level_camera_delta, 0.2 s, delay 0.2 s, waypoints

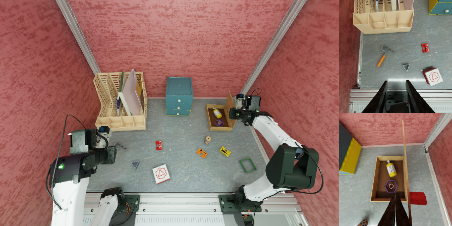R 407 627 510, 1 72 69, 100 1 -2, 0. L -263 565 223, 0 86 51, 100 0 0, 40. Camera 799, 1 78 63, 100 -1 0

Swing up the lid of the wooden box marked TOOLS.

R561487496505503498500 L500501499500500500501
